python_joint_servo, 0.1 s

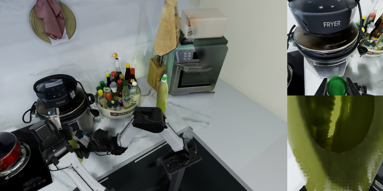R joints 65 122 59 54 4 3, 255 256 129, 49 86 -14, 86 -50 -4, 58. L joints 22 42 52 -39 32 16, 261 257 295, 88 -22 -42, -24 -97 0, 31. Camera -370 167 973, 65 -32 -68, -44 -90 0
right.servo_j([1.128, 2.121, 1.037, 0.943, 0.072, 0.047])
right.gripper.move(0.058)
left.servo_j([0.383, 0.731, 0.900, -0.683, 0.565, 0.281])
left.gripper.move(0.031)

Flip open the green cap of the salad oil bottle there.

right.servo_j([1.134, 2.118, 1.039, 0.931, 0.061, 0.047])
right.gripper.move(0.018)
left.servo_j([0.460, 0.709, 0.891, -0.707, 0.656, 0.334])
left.gripper.move(0.024)
